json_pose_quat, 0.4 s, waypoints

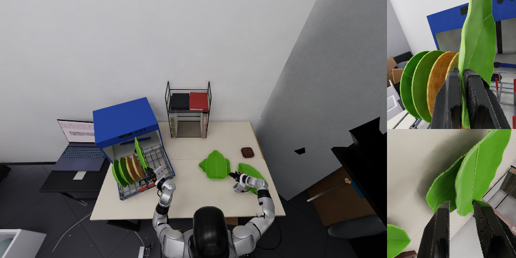R 371 -210 86, 54 52 -66, 15 72 68, 23. L 350 310 256, 64 77 8, 76 -61 -23, 5. Camera -46 71 1051, 65 -3 -76, -4 -100 1
{"right": {"position": [0.371, -0.210, 0.086], "rotation": [0.240, 0.172, 0.895, 0.334], "gripper": 0.023}, "left": {"position": [0.350, 0.310, 0.256], "rotation": [0.390, -0.642, -0.213, -0.625], "gripper": 0.005}}

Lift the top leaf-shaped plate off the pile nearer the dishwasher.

{"right": {"position": [0.374, -0.218, 0.089], "rotation": [0.249, 0.185, 0.891, 0.332], "gripper": 0.024}, "left": {"rotation": [0.390, -0.642, -0.213, -0.624], "gripper": 0.000}}
